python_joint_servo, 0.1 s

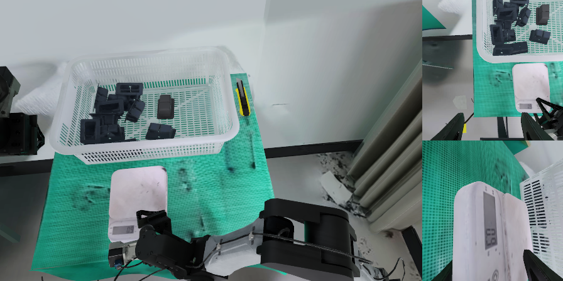R joints 77 124 64 25 31 -46, 201 177 39, 65 57 -50, 61 0 79, 68. L joints 12 78 99 -84 6 11, 277 352 318, 46 0 -89, 0 -100 0, 65. Camera -86 29 815, 56 -4 -83, -7 -100 0
right.servo_j([1.339, 2.170, 1.113, 0.438, 0.534, -0.807])
right.gripper.move(0.068)
left.servo_j([0.212, 1.354, 1.719, -1.471, 0.101, 0.192])
left.gripper.move(0.065)

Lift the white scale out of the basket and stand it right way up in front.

right.servo_j([1.394, 2.145, 1.091, 0.397, 0.500, -0.749])
right.gripper.move(0.070)
